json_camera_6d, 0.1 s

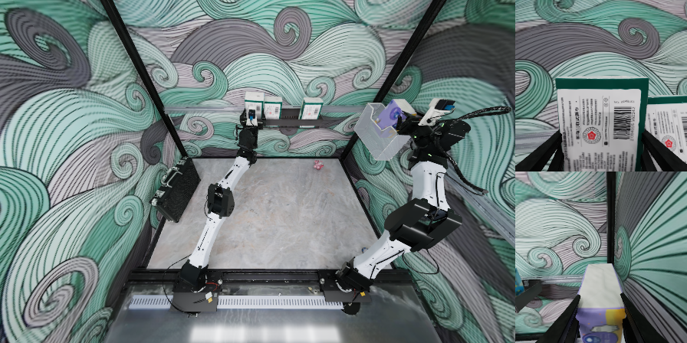R 613 -238 618, 1 -87 49, 100 3 2, 50. L -16 -307 747, 8 -99 11, 100 8 -3, 80. Camera 802, 0 -65 -76
{"right": {"position": [0.613, -0.238, 0.618], "rotation": [0.029, -0.487, -0.873, 0.999, 0.026, 0.019], "gripper": 0.050}, "left": {"position": [-0.016, -0.307, 0.747], "rotation": [-0.016, -0.115, -0.993, 0.997, 0.076, -0.025], "gripper": 0.080}}

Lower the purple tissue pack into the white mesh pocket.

{"right": {"position": [0.609, -0.220, 0.619], "rotation": [0.016, -0.633, -0.774, 1.000, 0.019, 0.005], "gripper": 0.010}, "left": {"position": [-0.016, -0.306, 0.753], "rotation": [-0.040, -0.237, -0.971, 0.996, 0.064, -0.056], "gripper": 0.040}}
